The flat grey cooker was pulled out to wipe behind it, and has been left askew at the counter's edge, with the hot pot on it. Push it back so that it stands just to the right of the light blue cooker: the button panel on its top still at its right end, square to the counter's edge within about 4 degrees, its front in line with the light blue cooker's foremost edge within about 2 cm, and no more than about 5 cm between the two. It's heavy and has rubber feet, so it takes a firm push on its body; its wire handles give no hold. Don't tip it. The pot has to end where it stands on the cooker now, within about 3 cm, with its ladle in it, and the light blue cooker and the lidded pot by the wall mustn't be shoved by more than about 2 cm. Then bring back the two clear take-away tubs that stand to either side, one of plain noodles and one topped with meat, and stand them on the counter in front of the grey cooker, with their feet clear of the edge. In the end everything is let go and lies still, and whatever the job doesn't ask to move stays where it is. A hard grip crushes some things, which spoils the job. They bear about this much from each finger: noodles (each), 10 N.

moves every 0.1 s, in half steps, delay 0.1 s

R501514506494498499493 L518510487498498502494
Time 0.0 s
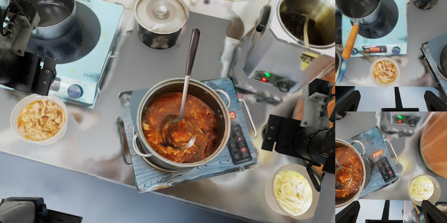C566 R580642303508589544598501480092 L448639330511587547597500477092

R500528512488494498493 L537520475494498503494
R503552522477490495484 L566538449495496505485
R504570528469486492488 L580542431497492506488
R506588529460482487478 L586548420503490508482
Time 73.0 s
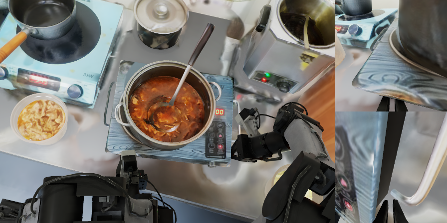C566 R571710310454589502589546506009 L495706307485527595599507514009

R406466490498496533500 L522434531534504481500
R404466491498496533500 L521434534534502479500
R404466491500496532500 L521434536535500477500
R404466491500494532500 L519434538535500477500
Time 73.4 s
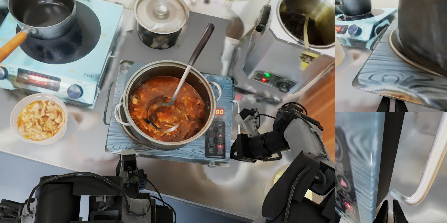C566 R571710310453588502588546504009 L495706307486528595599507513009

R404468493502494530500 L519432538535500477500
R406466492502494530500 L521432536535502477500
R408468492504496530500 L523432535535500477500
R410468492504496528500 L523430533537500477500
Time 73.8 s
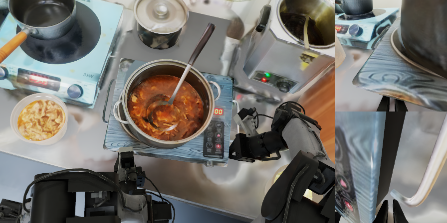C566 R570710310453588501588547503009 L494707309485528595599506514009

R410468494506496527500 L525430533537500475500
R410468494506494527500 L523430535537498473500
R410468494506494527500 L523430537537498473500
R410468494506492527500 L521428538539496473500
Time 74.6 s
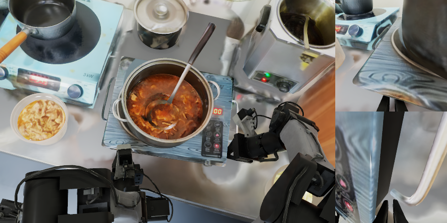C566 R569710309454589503589546500009 L492707311486529595599506513009

R413468496507492525500 L523426537538494469500
R415468497507494525500 L525426535538494469500
R415468499507494525500 L525422537540494466500
R415468499508494527500 L527426537540496464500
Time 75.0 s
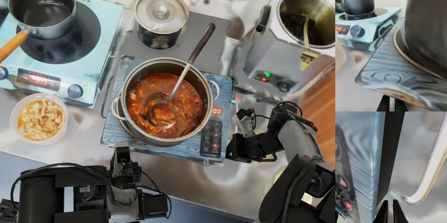C566 R568710309454589503589546499009 L491707312485529594599506514009

R415468499510494527500 L527426535538494465500
R415468501510494527500 L527424535538494465500
R413468501510494527500 L527424535538492465500
R413468501510494527500 L525424537537490463500
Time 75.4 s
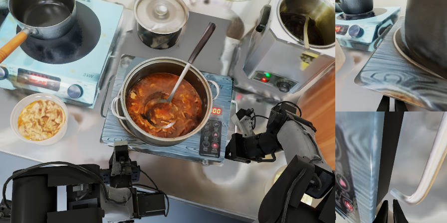C566 R567710309455589503589545498009 L491707312486530595599505513009

R414468503512494527500 L525424537537490461500
R416468503512494527500 L530420540541490458500
R414468503512494527500 L529424538539490457500
R414468505512494527500 L531424536537490457500
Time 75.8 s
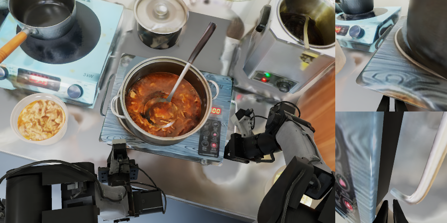C566 R566710309455589504589545497009 L489707313486529595599506513009

R416468505514494526500 L536420540538490453500
R414468505514492526500 L538426539536490451500
R414468507514492526500 L537424537534490451500
R416468507514492526500 L539424537534490451500
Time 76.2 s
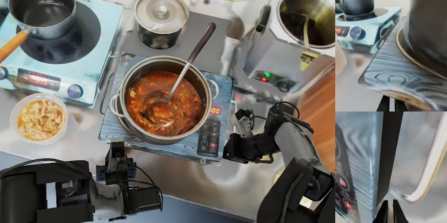C566 R566710309455589505589545495009 L488707314486529595599507512009

R426472508513494522500 L538434531530492456500
R438476506512494517500 L536444525527494460500
R456482504510496511500 L534454516522496467500
R470486500509496507500 L532464510518496471500
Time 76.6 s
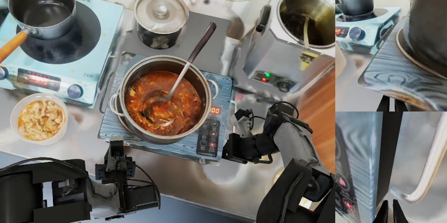C566 R565709309455589505589545494009 L488707315487529595599507511009

R480488499508496503500 L529472506515498476500
R487492496508496501500 L527480503513498478500
R495494495506498499500 L528484498511500480500
R503496492506498497500 L528490496508500485500
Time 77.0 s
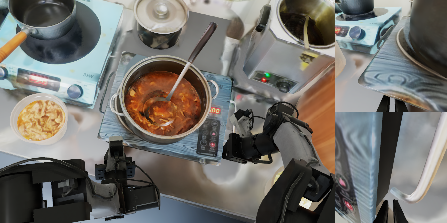C566 R565710309455589505589545494009 L488707315487529595599504512009

R511496490505498495500 L525496493507502489500
R517498490505500491500 L523500493503502492500
R521500491505500489500 L521502491501504492500
R519502493504498487500 L523504493499504492500
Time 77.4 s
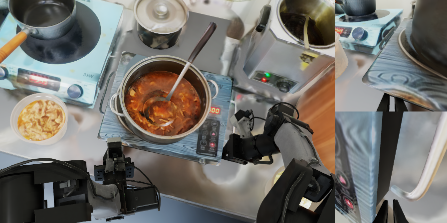C566 R565709308454589504588546494009 L487706314486527595599505513009

R520500495506498487500 L526504495499504490500
R520502497506498487500 L526506495499504490500
R520502497506498487500 L527506494499504490500
R500500500500500500500 L500500500500500500500
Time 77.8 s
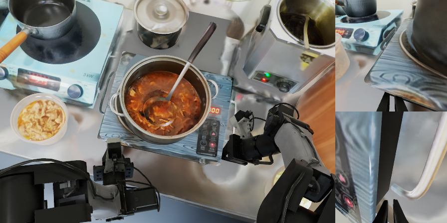C566 R565709308454589504588546494009 L486706314486527595599506513009

hold
hold
L506502499
R504500503 L506502499
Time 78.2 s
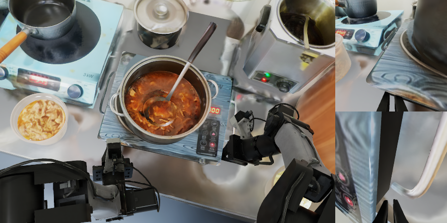C566 R565709308453588504588547494009 L486706314485527595599507513009

R503500504 L506502499
R503500504 L506502499
R503500504 L506502499
R503500504 L506502499
R503500504 L506502499
R503500504 L504502499
R503500504
R503500504
R503500504
R503500504
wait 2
R503500504
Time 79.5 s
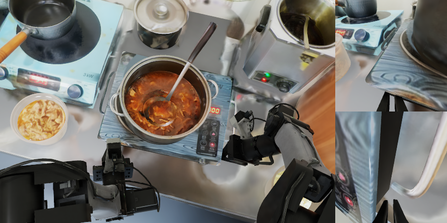C566 R565709308453588504588547494009 L486706314486527595599506513009

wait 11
R506496501500504486500 L501500494497504492509
R510490499499508474500 L502498488496506486509
R519480491496520452500 L510496481491512475521
R528472482493528436500 L517494476487514465517
R532474465492540426500 L525496476484516456527
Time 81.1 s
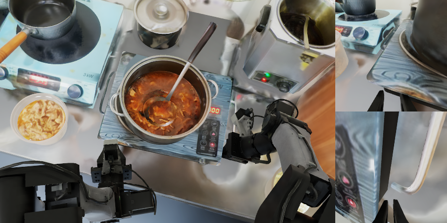C566 R566706309469595507594532489009 L486704312492528596599496510033

R538482455491548420500 L533500477479516452519
R542494440495556416500 L536506479476518453528
R548496435498560409500 L542506480473518451519
R547502431509560404500 L546504484473520449522
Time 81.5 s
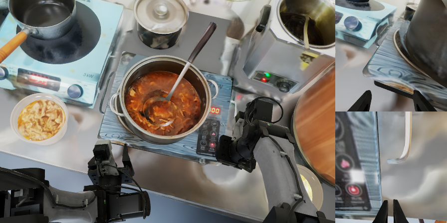C566 R566703302504600506596498472009 L490703310505535594596472505069

R544502434519558399500 L549504487473520449513
R534508439537548398500 L547502492475520451507
R526508450553538398500 L548500496475520451500
R510506472575522411500 L544498500478518453500
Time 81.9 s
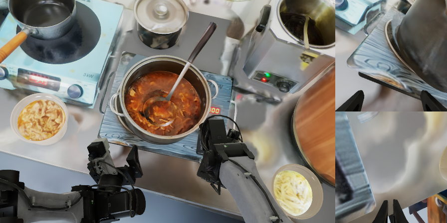C566 R564708290546589508582462458009 L495702309520540589587450503082

R497498494593508425500 L543494502478520453500
R483492512604494450500 L539494503480520458500
R473488522609484469500 L535492503483518464500
R458480532608476494500 L534492497489518475500
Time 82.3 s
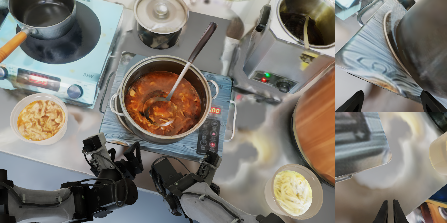C566 R557712286563565541576459449010 L497703311530542585576435505082

R445478540606470510500 L529492494492516483500
R441476544593472518500 L523494493494514489500
R442474546579474520500 L517496494497510490500
R446470550567482519500 L513496494497508492500
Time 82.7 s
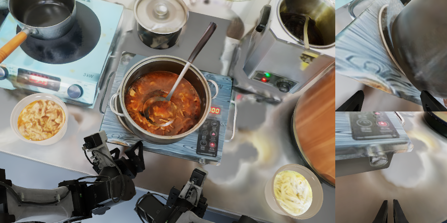C566 R547714290547549573587486453010 L499702311535542584573432504082

R454466549556486515500 L513498494497508492500
R464464547548490510500 L511498494497508494500
R472462546541494507500 L508498497497506496500
R486460544536500501500 L504498499
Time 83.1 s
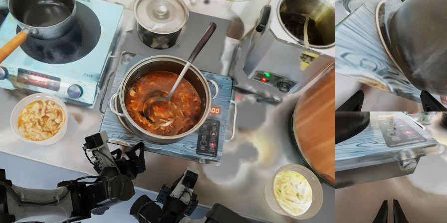C566 R539715296535540585592502461010 L500702310539542582572430502082

R496458545532504500500
R510460541530510498500
R517462536526510497500
R517466524522510497500
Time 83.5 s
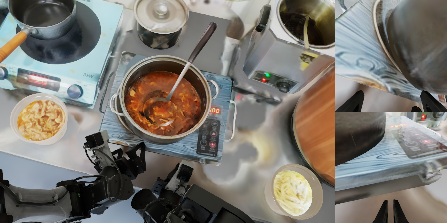C566 R536713303533532589593506463010 L501702310540542581571430502082

R516468512518508498500
R515474504514508498500
R518482498510508497500
R522488495507510493500
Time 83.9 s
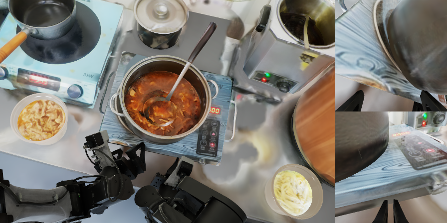C566 R535711306532528590593510464010 L500702310540543581571430502082

R523490493505510493500
R523490493505510493500
R521492493503508494500
R518494496503506496500
